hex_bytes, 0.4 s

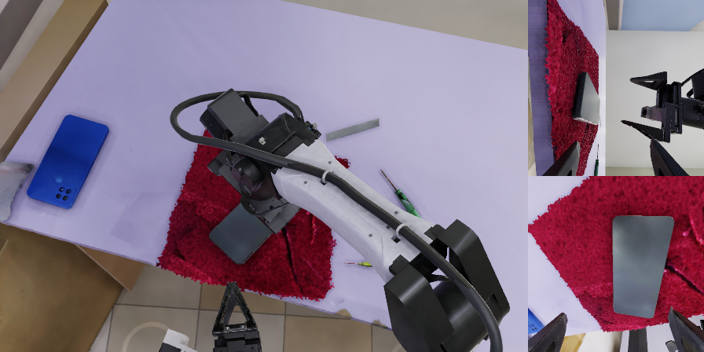R -19 848 303, -13 98 15, 71 19 -67, 91. L -43 884 153, -9 0 100, -2 -100 0, 61. Camera 946, 0 93 36, 100 0 0

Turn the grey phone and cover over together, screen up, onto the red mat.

8058057FF800800800012800800800800800800537
